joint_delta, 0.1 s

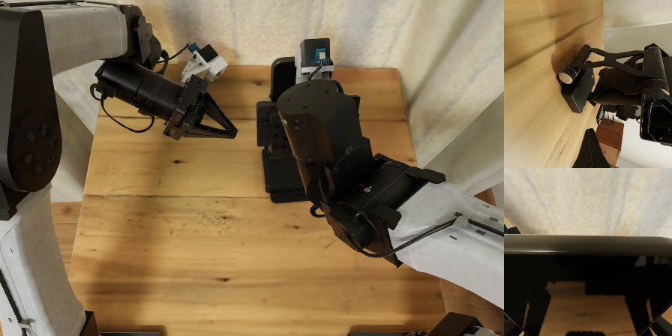R joints 38 80 37 8 28 18, 345 -59 125, 86 8 -50, 9 -100 1, 88. L joints -6 126 85 -72 64 26, 323 43 74, -27 -87 -41, -13 -39 91, 0. Camera 60 19 564, 38 -2 -92, 0 -100 2

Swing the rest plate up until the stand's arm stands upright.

R501500500499497502507
